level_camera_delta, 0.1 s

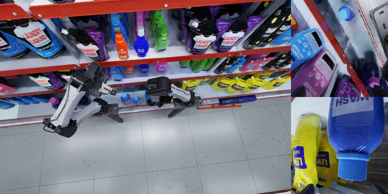R 188 1090 362, 44 63 64, -85 6 52, 79. L -265 767 298, 4 96 28, -41 27 -87, 92. Camera 1288, 0 96 29, 100 0 0

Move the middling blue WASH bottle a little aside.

R491514514502497507499 L500500500
